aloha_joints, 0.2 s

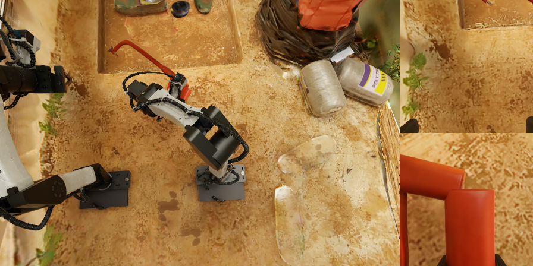R joints 46 100 69 -60 37 77, 284 -82 102, 43 -42 -80, -55 -82 14, 36. L joints 13 77 98 -83 7 12, 279 273 312, 48 -1 -88, -2 -100 0, 94. Camera -36 -118 853, 25 -4 -97, -6 -100 3
[0.221, 1.346, 1.705, -1.446, 0.117, 0.217, 1.00, 0.802, 1.741, 1.197, -1.039, 0.647, 1.351, 0.38]

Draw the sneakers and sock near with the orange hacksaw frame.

[0.221, 1.346, 1.705, -1.446, 0.117, 0.217, 1.00, 0.759, 1.710, 1.230, -0.917, 0.738, 1.251, 0.00]
